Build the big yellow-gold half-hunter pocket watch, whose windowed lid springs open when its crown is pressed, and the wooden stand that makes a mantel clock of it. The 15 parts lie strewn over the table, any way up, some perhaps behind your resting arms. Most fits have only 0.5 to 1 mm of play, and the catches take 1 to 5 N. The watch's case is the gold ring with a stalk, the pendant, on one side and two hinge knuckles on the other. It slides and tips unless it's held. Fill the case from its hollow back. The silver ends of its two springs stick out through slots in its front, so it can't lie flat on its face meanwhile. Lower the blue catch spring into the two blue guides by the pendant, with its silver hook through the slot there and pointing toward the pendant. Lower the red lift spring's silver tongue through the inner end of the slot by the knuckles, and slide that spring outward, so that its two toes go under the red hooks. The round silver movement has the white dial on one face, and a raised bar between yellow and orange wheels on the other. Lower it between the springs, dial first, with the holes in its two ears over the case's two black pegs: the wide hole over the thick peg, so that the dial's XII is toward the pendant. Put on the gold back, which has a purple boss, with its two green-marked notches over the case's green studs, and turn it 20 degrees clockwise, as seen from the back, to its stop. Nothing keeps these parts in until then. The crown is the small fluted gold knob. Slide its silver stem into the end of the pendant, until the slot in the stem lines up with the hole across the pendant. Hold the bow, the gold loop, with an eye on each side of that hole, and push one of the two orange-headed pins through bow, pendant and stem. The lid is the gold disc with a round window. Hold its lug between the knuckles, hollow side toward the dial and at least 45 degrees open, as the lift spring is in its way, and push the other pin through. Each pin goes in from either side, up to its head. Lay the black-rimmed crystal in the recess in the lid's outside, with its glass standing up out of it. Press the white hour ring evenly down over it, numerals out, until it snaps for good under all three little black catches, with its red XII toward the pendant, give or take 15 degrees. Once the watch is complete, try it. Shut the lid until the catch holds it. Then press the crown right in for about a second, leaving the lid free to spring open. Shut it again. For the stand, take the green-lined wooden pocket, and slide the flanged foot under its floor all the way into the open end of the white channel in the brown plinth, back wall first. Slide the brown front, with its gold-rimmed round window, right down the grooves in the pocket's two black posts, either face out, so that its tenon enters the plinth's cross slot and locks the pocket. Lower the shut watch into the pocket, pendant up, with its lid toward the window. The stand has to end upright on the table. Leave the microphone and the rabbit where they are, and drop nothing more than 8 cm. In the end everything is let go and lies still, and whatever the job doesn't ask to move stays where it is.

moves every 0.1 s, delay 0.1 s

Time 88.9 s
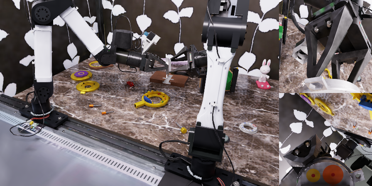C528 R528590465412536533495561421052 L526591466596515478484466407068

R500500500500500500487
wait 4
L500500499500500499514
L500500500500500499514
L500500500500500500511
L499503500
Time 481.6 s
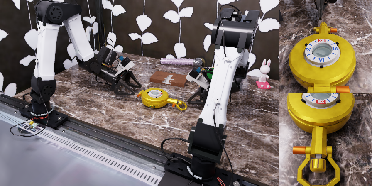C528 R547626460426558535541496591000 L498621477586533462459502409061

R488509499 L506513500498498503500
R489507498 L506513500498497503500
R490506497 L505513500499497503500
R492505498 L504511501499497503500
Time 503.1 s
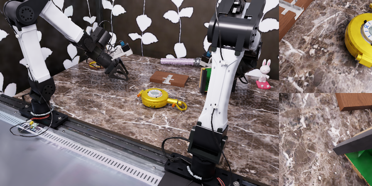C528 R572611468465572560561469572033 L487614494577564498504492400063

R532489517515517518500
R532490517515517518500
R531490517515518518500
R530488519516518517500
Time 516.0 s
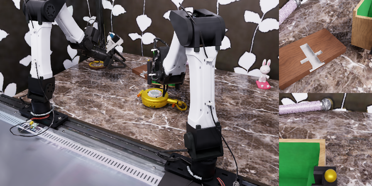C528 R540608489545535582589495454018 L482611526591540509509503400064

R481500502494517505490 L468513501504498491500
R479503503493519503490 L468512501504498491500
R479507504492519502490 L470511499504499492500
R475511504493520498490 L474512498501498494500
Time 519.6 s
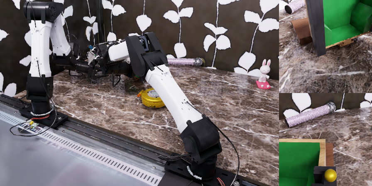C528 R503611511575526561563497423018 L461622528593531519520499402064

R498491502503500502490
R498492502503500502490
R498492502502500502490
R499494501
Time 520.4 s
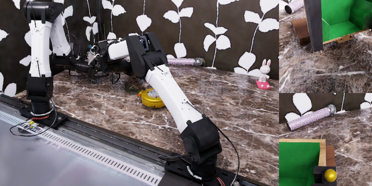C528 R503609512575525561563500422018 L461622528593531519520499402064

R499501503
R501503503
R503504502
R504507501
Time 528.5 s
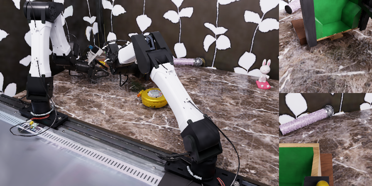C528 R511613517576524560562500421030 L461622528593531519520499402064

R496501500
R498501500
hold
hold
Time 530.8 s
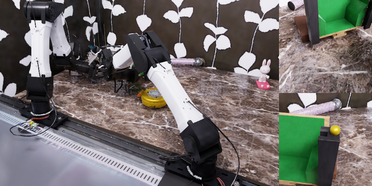C528 R503615512571524566569496428030 L462623529591534523525498403064

R491460506506481505500 L515502513497479508522
R501466495502477502500 L525506504494476510522
R507469488500474500500 L532507497493475512511
R505462492502473501500 L531508499493473513500
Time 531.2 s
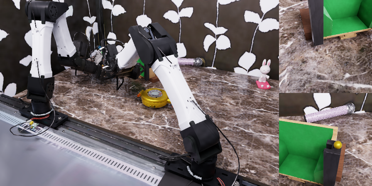C528 R502611510558527577581497441030 L470625528584543534539496408085

R505460497503472502500 L526508503493470514500
R504461497503471502500 L524510502492469515500
R501465496503472502500 L525501503496478510500
R499468495502473502500 L526490504501488504500
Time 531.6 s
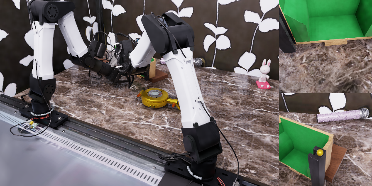C528 R507604505538530588592495462030 L483628522569557544555497417085

R496473496503477502500 L521487504503494500500
R497473494502475502500 L512489507503496499500
R499473491501474501500 L507490508502496498500
R502472488501471501500 L504492508502497498500
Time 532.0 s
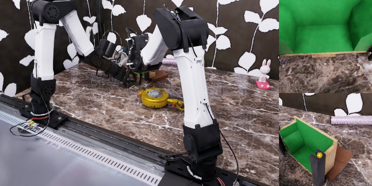C528 R508600502518533593598496482030 L489627520566559547559499419085

R502469486501470502500 L504492508502497498500
R502471488502475502500 L505491508502498498500
R501477490502480501500 L505491507502498498500
R500483491502484500500 L504492506502499498500
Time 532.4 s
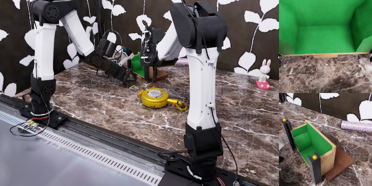C528 R513592499498533595600498502030 L489626521565559548560499420085

R500488492501487500500 L503495503
R502489493501490500500 L501497502
R503486494502492500500 L501498502
R503486493502493500500 L501498501
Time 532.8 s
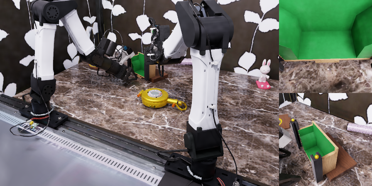C528 R515591498489533594599499512030 L489625522565558549561499421085

R504485493502493500500 L501498501
R505486494502494501500 L501498501
R503487495502494501500 L501498501
R501490495502495500500
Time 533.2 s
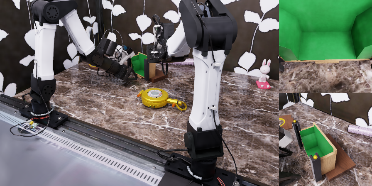C528 R517588497486533593599499515030 L489625522565558549561499421085

R498492496502496500500
R498492496502497500500
R499492497503497500500
R499492497503497500500
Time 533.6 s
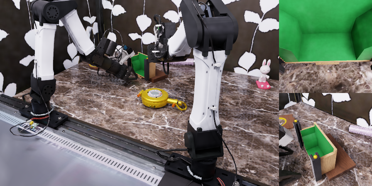C528 R517588496484533593599499517030 L490625522565557549561499421085

R499491497503498500500
R500491499
R500493500
R501497501
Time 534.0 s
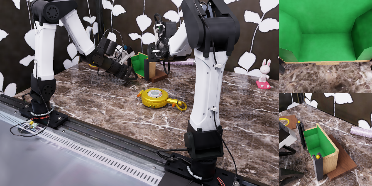C528 R516587495482532593598499519030 L490625522566557549561499421085

hold
hold
hold
hold
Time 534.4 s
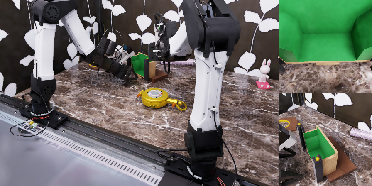C528 R516586496482531593598499519030 L490625522566557549561499421085

hold
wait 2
R500502500 L506500505
L511500510500499500500
R500502500 L514501512
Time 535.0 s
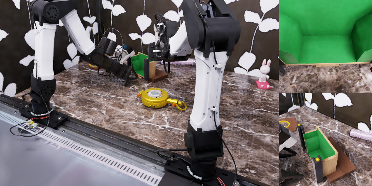C528 R516586496482531594598499519030 L491623524566556550561499421085

L512510509498499502500
L508518504496499504500
L507521502495499505500
L506519502495499504500
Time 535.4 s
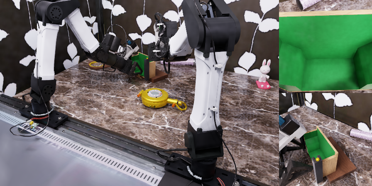C528 R516586496482531593598499519030 L496620528567553552561500421085

L506518503495500504500
L505518502495500504500
L506517502496500504500
L506517502496500503500
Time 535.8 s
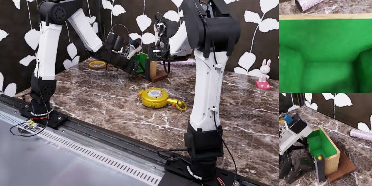C528 R516586496482531593598499519030 L499620531567553552561500421085

L506517502496500503500
L506517502496500503500
L506517502496500503500
L507516502496500503500
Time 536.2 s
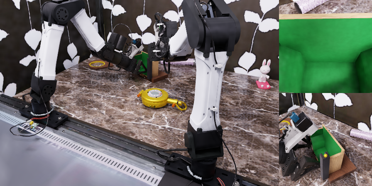C528 R516586496482531593598499519030 L501620533567553552561500421085

L507517502496500504500
L507517501496500504500
L507517501496500503500
L506518501495500503500
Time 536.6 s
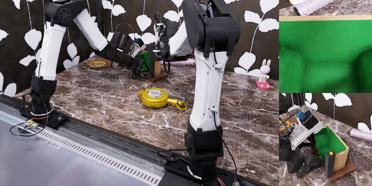C528 R516586496482531593598499519030 L504620535567553552561501421085

L506519502495500503500
L506518502495500503500
L506518501496500504500
L504518499496500504500
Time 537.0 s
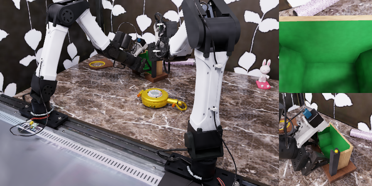C528 R516586496482531593598499519030 L506620537567553552561500421085

L504519499496500504500
L504519500496500503500
L504519500496500503500
L503518499496500503500
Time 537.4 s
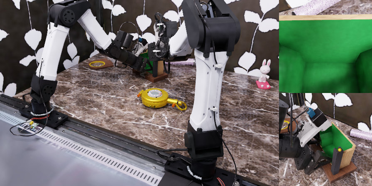C528 R516586496482531593598499519030 L508620538567554552561500421085

L502517498496500503500
L502516497497500502500
L502516497497500502500
L501516497497500502500
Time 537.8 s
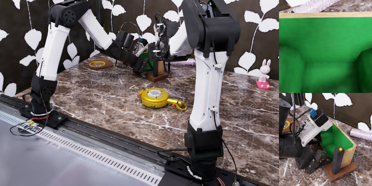C528 R516586496482531593598499519030 L508621538566555551561500421085

L501513498497500502500
L500507499
hold
hold
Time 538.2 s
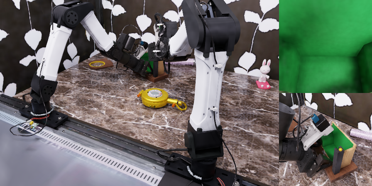C528 R516586496482531593598499519030 L508624538565557550561500421085

L492498495
L486495492
L482494490
L484491491
L488485492
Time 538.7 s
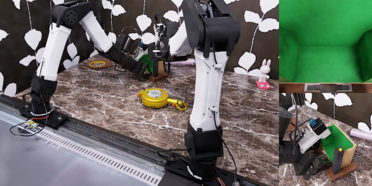C528 R516586496482531593598499519030 L506626535564559549562499421085

L489484493502500498500
L487487492
L487487493
L488487494
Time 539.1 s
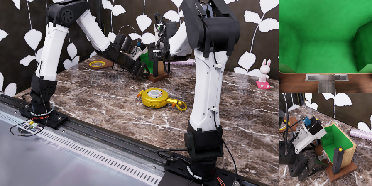C528 R516586496482531593598499519030 L504625533564559549561499421085

L488486495
L489486495502500498500
L491487497502500498500
L492489499
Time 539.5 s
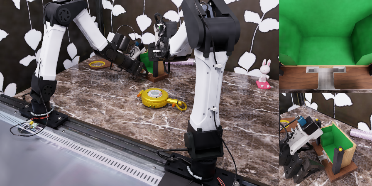C528 R516586496482531593598499519030 L502623532564559549562499421085

L493490500
L493491499
L494491499
L494491499
L496491500
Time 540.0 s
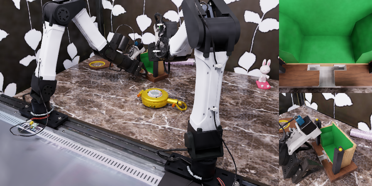C528 R516586496482531593598499519030 L501623531564559550562499421085

L498493500
L500497499
hold
L500502499
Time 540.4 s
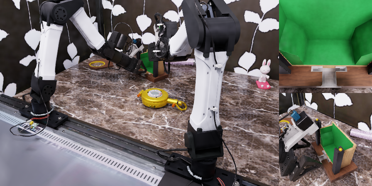C528 R516586496482531593598499519030 L500620532565557551562499422085

hold
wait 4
L492500495499499501460
L485498490498499501460
L471500489494494502461
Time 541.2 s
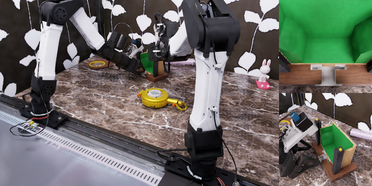C528 R516586496482531593598499519030 L499621530565558550562499421056

L462500493490489503481
L467503496490489504490
L466507505487485505500
L465510511485481505500
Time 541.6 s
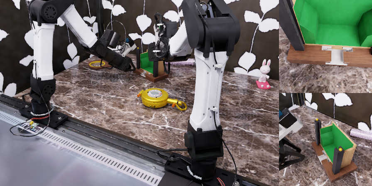C528 R516586496482531593598499519030 L490619528561561551566496425027

L459510518483477506500
L459503523484475505500
L462497526485475504500
L462497524484475504500
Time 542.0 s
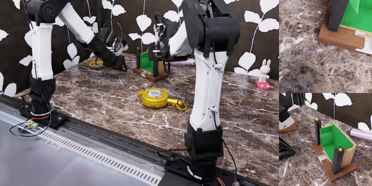C528 R516586496482531593598499519030 L479621534548571552580490441027

L460499522483475505500
L459502520482475506500
L458507518481475507500
L458512517480475508500
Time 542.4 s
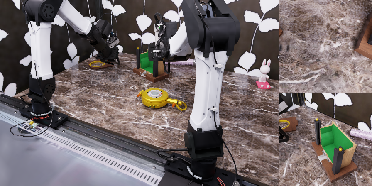C528 R516586496482531593598499519030 L469617543535577553591485462027

L456516515479475508500
L456517513478475508500
L456514512478475508500
L456513512478475508500
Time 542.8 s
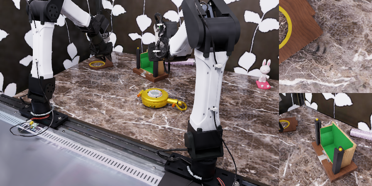C528 R516586496482531593598499519030 L458617551521586547598484486027

L456512510478475508500
L455513508477475509500
L455513505476475509500
L455513504476475509500
